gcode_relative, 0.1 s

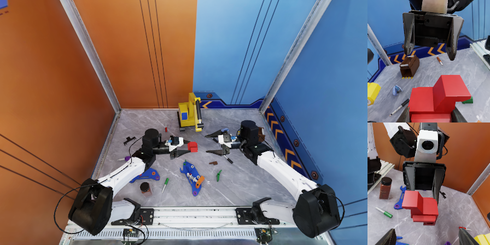R 248 -58 280, 3 99 -13, 93 2 37, 66. L 250 31 251, 11 -99 -11, -96 -8 -28, 42. Camera -128 55 874, 65 0 -76, 0 -100 0

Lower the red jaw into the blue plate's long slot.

T1 G91 G1 X-0.5 Y0.0 Z-0.5 A0.0 B0.0 C0.0 S67.1
T2 G91 G1 X0.7 Y0.2 Z-0.1 A-0.1 B0.1 C0.0 S0.0
